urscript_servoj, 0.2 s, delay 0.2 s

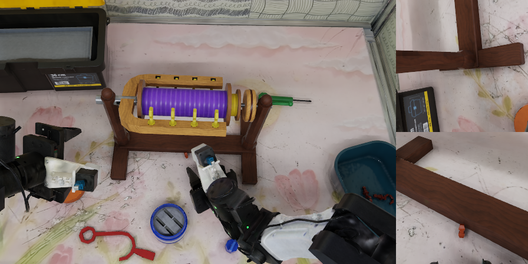R joints 50 96 23 45 19 10, 285 -48 46, 78 42 -47, 47 -88 -1, 30. L joints -11 57 42 -33 18 89, 272 196 160, 55 -46 -70, -74 11 -66, 87. Camera -3 -11 843, 43 -4 -90, -1 -100 4
servoj([0.8647, 1.6726, 0.3929, 0.7779, 0.3316, 0.1722]) # right
rq_move(167) # right
servoj([-0.1999, 0.9873, 0.7298, -0.5680, 0.3214, 1.5499]) # left
rq_move(1) # left

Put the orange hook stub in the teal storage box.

servoj([0.8661, 1.6743, 0.3871, 0.7738, 0.3331, 0.1720]) # right
servoj([-0.1321, 1.2392, 0.8744, -0.8156, 0.2525, 1.5093]) # left
rq_move(0) # left
